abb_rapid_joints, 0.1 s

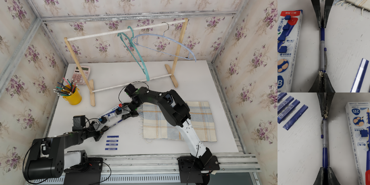R joints 43 137 98 -41 -44 -76, 268 104 14, -38 59 -72, 84 55 1, 8. L joints 4 73 7 5 43 49, 203 203 15, 41 -65 -63, -84 -54 1, 5. Camera -129 -7 923, 54 1 -84, -1 -100 -2
T_ROB_R: MoveAbsJ [42.8,136.6,97.6,-40.8,-43.8,-76.2], vmax, fine, tool0;
T_ROB_R: g_MoveTo 8.3;
T_ROB_L: MoveAbsJ [3.8,73.0,7.3,5.1,43.1,48.8], vmax, fine, tool0;
T_ROB_L: g_MoveTo 4.9;

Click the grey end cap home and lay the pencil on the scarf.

T_ROB_R: MoveAbsJ [43.2,136.3,96.6,-40.2,-44.7,-74.8], vmax, fine, tool0;
T_ROB_R: g_MoveTo 0.0;
T_ROB_L: MoveAbsJ [2.9,72.9,6.8,7.2,43.2,47.9], vmax, fine, tool0;
T_ROB_L: g_MoveTo 21.7;
